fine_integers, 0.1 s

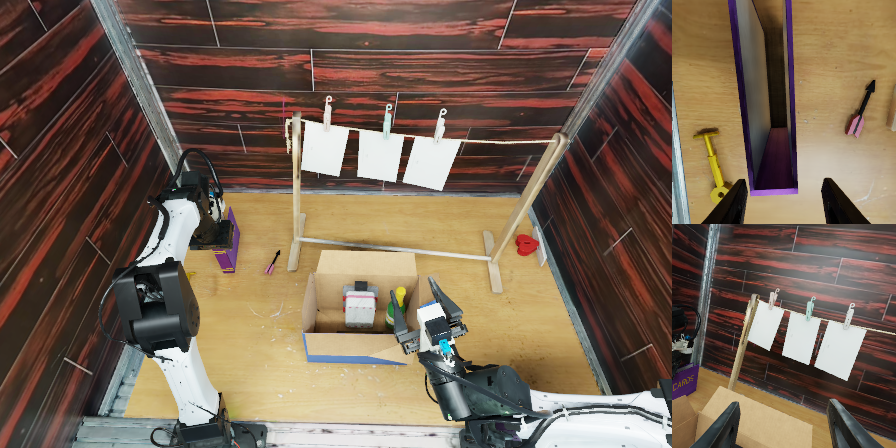R 186 -69 359, 91 33 27, 28 -94 21, 65. L 424 372 138, 25 0 -97, 4 -100 1, 55. Camera -101 53 893, 63 2 -78, 3 -100 0
18618,-6858,35866,-17698,-5127,-24199,6503,42418,37244,13806,31119,676,3929,5465

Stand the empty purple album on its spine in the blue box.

18622,-6866,35863,-17713,-5101,-24199,6574,42507,37729,14117,31106,1103,4056,5580
